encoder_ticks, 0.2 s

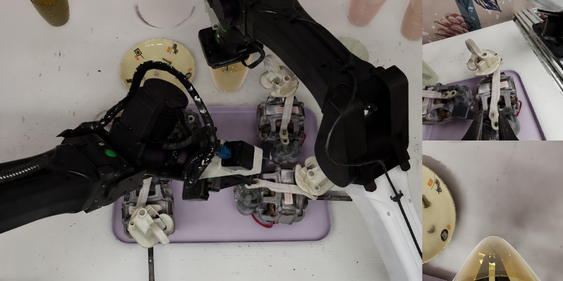R joints 30 149 142 -64 4 10, 507 -31 62, 31 10 -95, 33 -95 1, 5. L joints -42 94 49 9 42 41, 231 -58 138, -1 -89 -45, -97 12 -22, 16. Camera -2 1 728, 44 -1 -90, -1 -100 0
2391,3740,3662,1324,2091,2156,5,1565,3122,2603,2150,2525,2518,16

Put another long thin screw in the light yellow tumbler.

2391,3740,3662,1324,2091,2156,1,1603,3053,2664,1961,2497,2425,15
